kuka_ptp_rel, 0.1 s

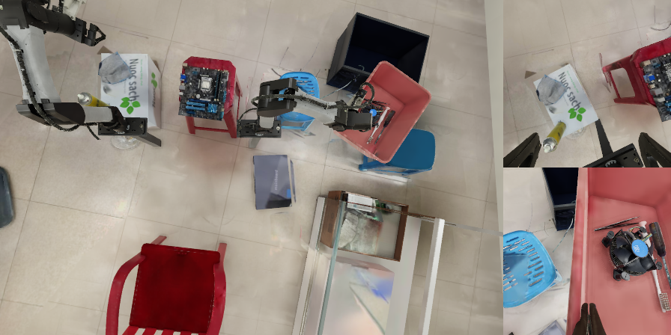R joints -97 84 58 -31 -32 -57, 45 -675 159, 47 -53 -71, -56 -80 22, 3. L joints 4 74 93 -85 13 26, 259 291 306, 42 -20 -89, -42 -91 1, 92. Camera -250 -202 1093, 6 -7 -100, 0 -100 7

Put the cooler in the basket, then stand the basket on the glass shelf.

R: PTP_REL {A1 -0.57, A2 4.37, A3 3.32, A4 2.29, A5 2.50, A6 3.42}
R: GRIP(0.0)
L: GRIP(93.2)
